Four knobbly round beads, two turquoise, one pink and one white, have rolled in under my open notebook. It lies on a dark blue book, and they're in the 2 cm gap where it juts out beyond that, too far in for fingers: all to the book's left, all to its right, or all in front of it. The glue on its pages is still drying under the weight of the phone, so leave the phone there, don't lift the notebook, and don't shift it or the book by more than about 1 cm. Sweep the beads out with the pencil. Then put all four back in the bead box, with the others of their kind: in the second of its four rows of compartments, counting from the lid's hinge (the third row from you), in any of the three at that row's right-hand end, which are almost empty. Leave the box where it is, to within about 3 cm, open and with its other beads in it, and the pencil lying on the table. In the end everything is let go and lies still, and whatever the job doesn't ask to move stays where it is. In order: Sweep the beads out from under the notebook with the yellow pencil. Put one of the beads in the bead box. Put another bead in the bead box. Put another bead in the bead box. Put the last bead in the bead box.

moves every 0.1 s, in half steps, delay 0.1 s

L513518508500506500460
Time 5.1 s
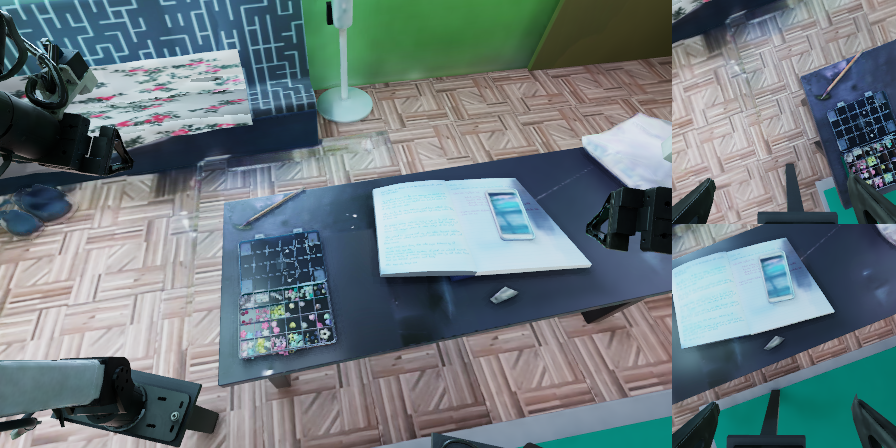C557 R589594303509588546598500481092 L415596336509590543598499483092

L527538516500512500460
L540552524501518502463
L551556524501522502481
L551552522503524503491
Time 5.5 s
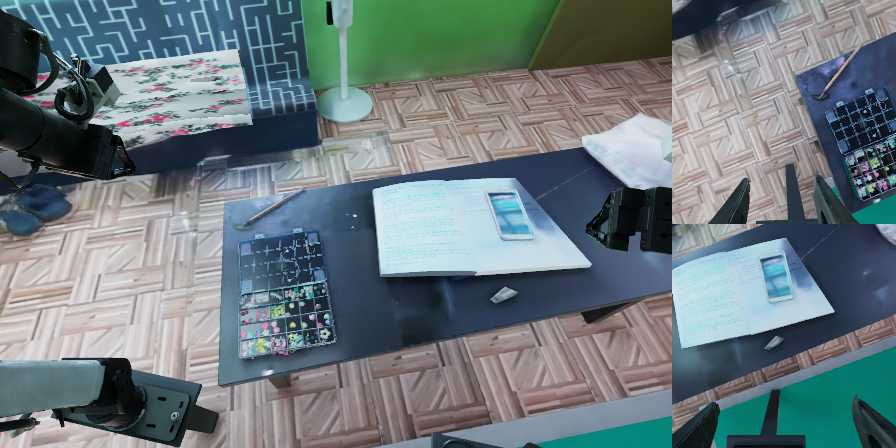C557 R589594303509588546598500481092 L419604339511591541597499477039

L549554523503524503500
L547556525501524504500
L547558525501524504500
L550562527501526504500
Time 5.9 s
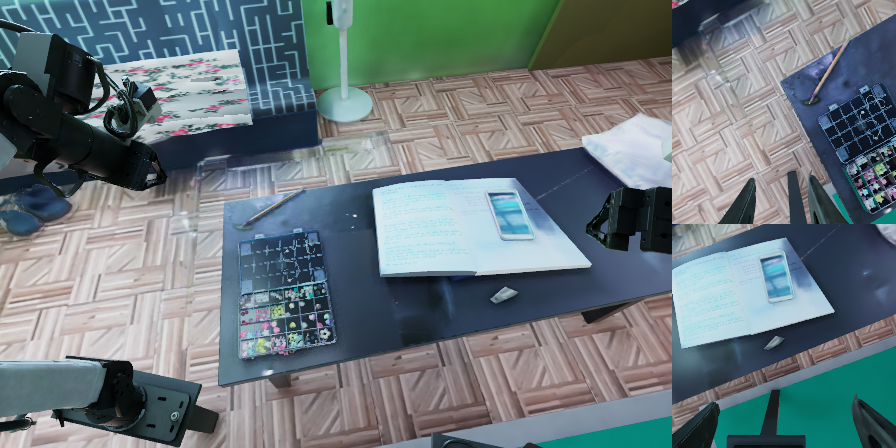C557 R589594303509588546598500481092 L427613343515590540594499466035

L551564524499526504500
L551562524499526503500
L552564526501528502500
L554564525501528502500
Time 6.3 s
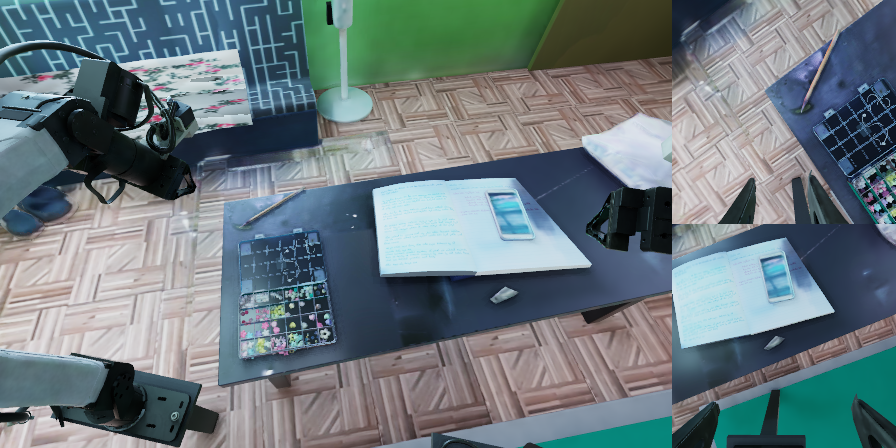C557 R589594303509588546598500481092 L434624347518591538590501456035

L555562523501528502500
L557562522500530500500
L556564525500530500500
L555564523500530500500
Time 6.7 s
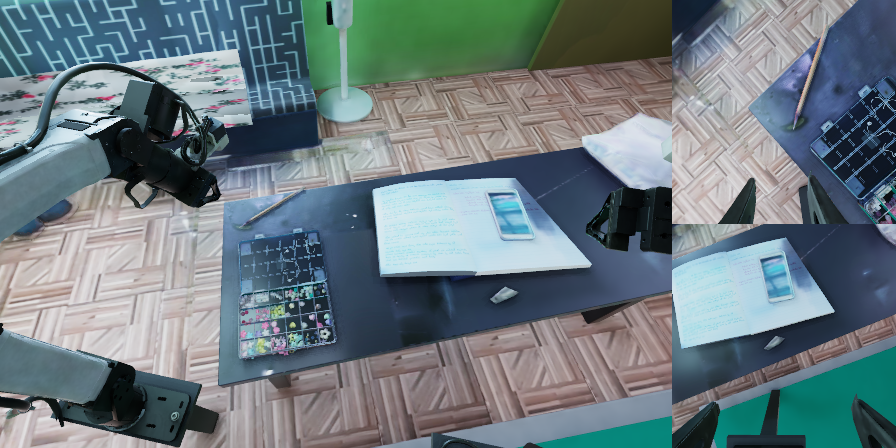C557 R589594303509588546598500481092 L442635352521591536584502445035

L553568523498530501500
L549568523500530500500
L546564522500528500500
L534544513500524500500
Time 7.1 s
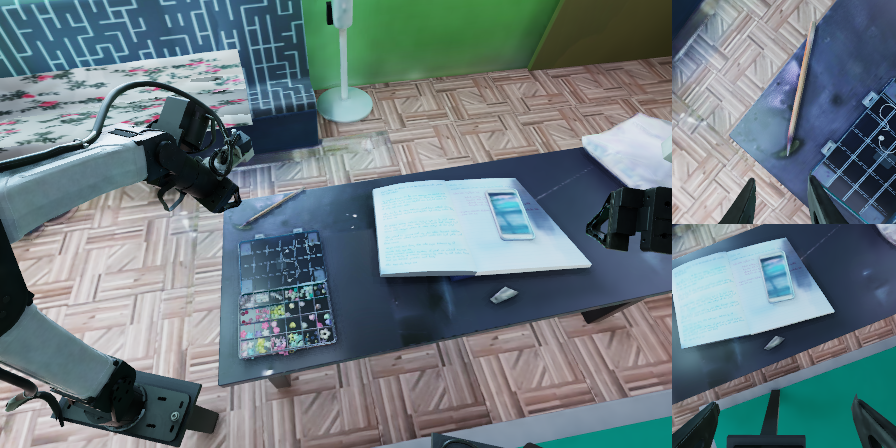C557 R589594303509588546598500481092 L448647357524591533576503435035

L529536511500522500500
L526530514503520497500
L525532516503518497500
L524530513501518497500
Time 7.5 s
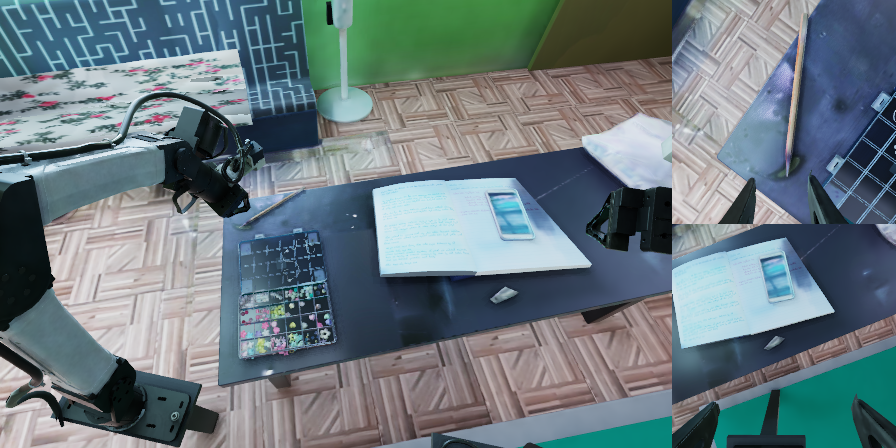C557 R589594303509588546598500481092 L451654359526592531571503430035

L522526507499516498500
L520518508501514497500
L521512511503514497500
L521510511505512496500
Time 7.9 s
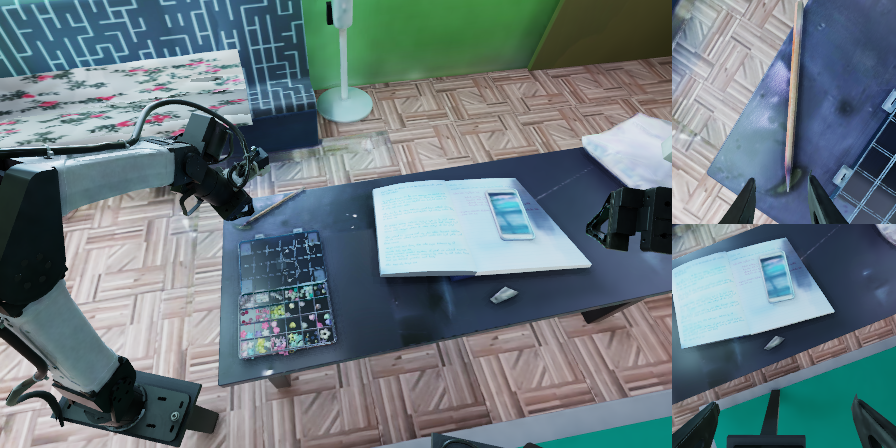C557 R589594303509588546598500481092 L452658360527592528568503427035

L522512513503512497500
L521510511503512497500
L518506508503510497500
L519496510505510496500
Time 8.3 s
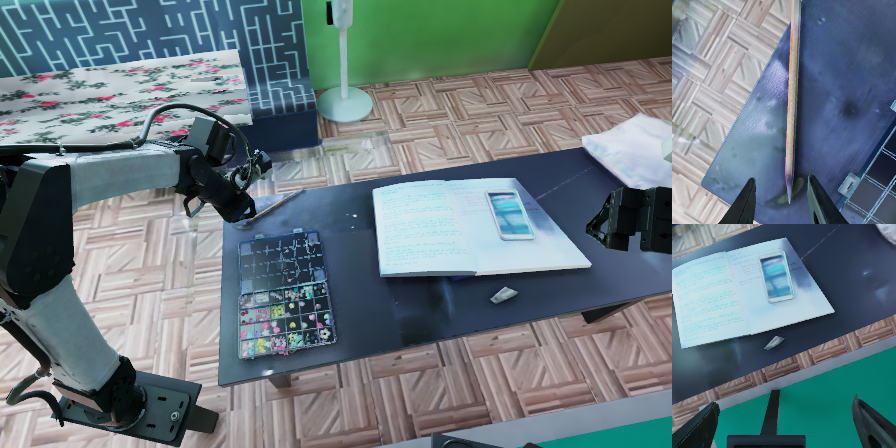C557 R589594303509588546598500481092 L452661360527592527566503425035

L518492508505508496500
L518492508504508494500
L518492508504506494500
L518492508504506494500
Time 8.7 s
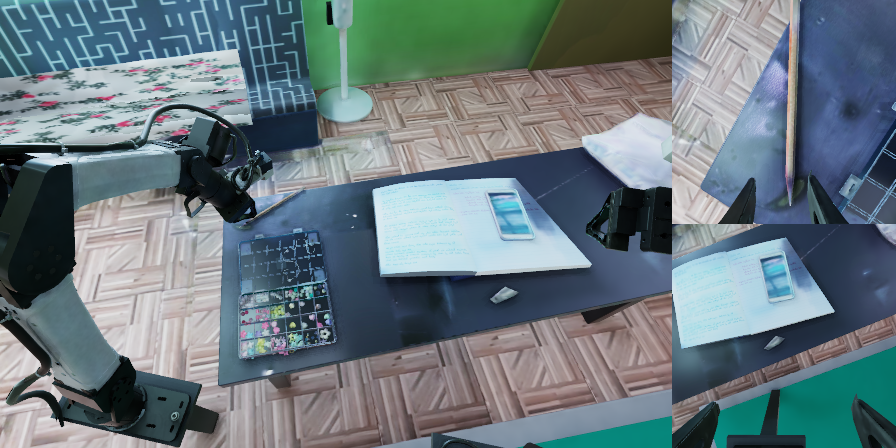C557 R589594303509588546598500481092 L452662361527592527565503424035

L515494507503506497500
L511496507
L507494508
L503492509
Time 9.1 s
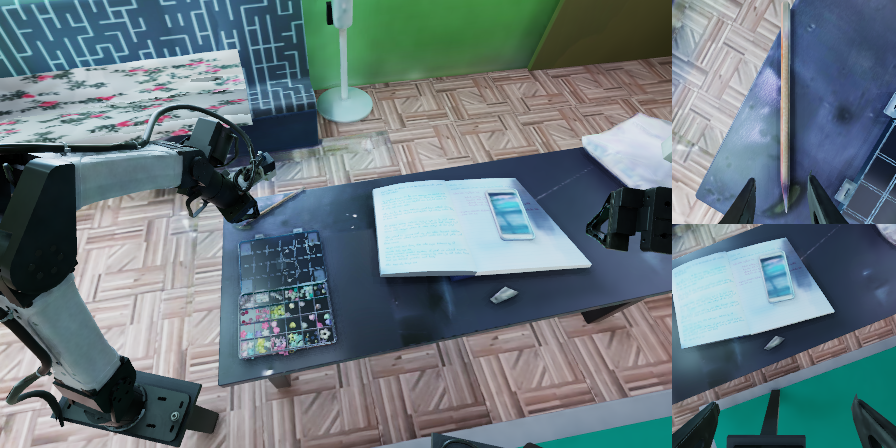C557 R589594303509588546598500481092 L454662360529592527563502423035

L503492508
L501496504
hold
hold
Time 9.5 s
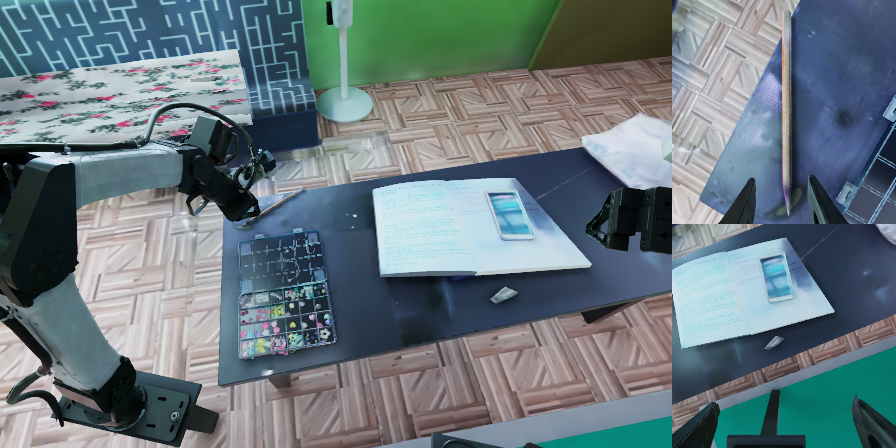C557 R589594303509588546598500481092 L454661361530591527563503422035

L497516499496500501500
L496530495492500503500
L495540493489500504500
L495530493491500503500
L495524493492500503500
L495520493494500502500
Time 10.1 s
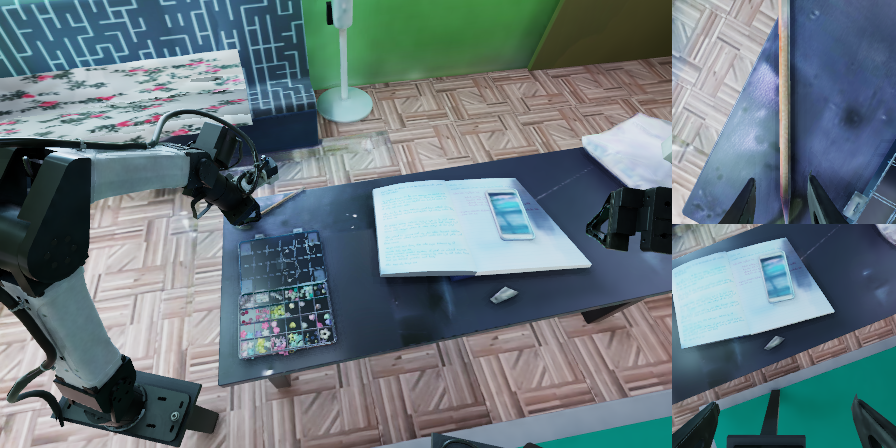C557 R589594303509588546598500481092 L454666361529593523563500422034

L495522491492498503500
L495522491492498503500
L495522491492498503500
L495522491492498503500
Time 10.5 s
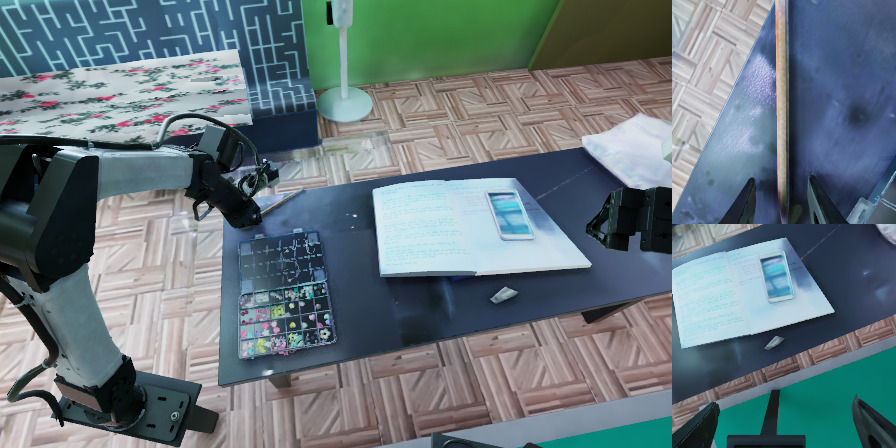C557 R589594303509588546598500481092 L454669360528594521563499422034

L494522489492498503500
L493522488492498503500
L493522488492498503500
L493522488492498503500
L493522488492498503500
L493522486492498503500
L493522486492498503500
L493522486492498503500
L493522488492498503500
L493522488492498503500
L493522488492498503500
L493522486492498503500
L493522486492498503500
L493522486492498503500
L498512490494498502500
L502502495496498501500
L502502495496500501466
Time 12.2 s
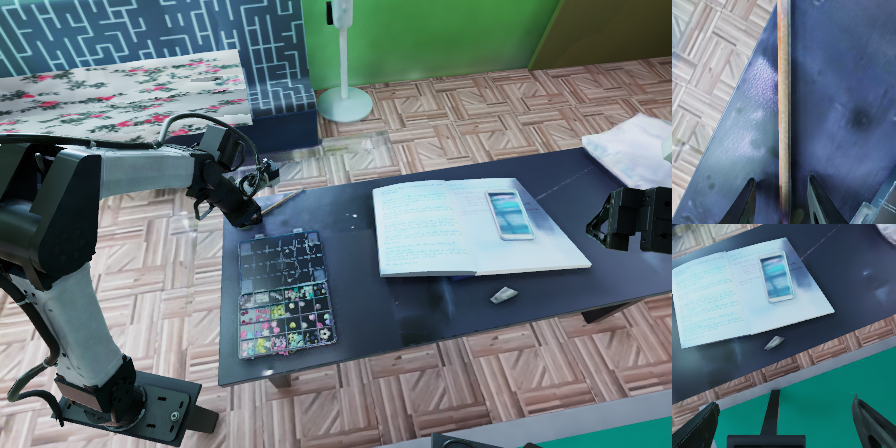C557 R589594303509588546598500481092 L454669361528594521563499422034

L502502495496500501466
L501502491496500501489
L500502489496498501493
L500502489496498501493
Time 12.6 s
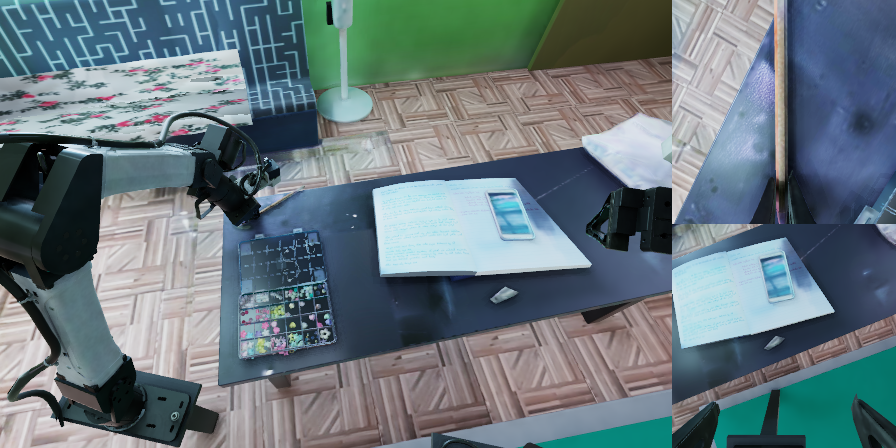C557 R589594303509588546598500481092 L455669362528594521563499422008

L500502489496500501493
L519482495496502501493
L539460503498506501493
L563460520502512499493
L575464537508516497493
